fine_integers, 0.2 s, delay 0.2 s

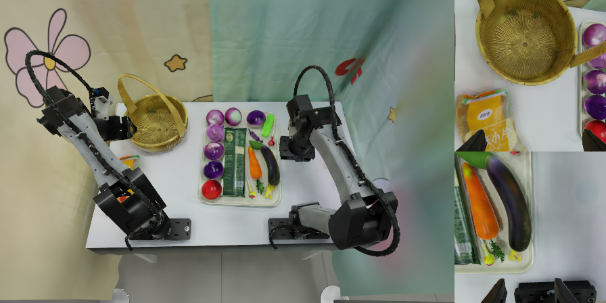R 191 -191 168, 11 3 -99, -8 -100 -4, 44. L 239 330 245, 50 -22 -84, -1 -97 25, 84. Camera -199 30 902, 49 -2 -87, -1 -100 2
19125,-19080,16759,-30989,1213,-1688,4376,23941,32994,24489,27943,800,7443,8443

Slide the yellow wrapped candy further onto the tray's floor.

13045,-14833,9587,-31210,4785,-2278,4378,23947,32981,24494,27943,780,7457,8405
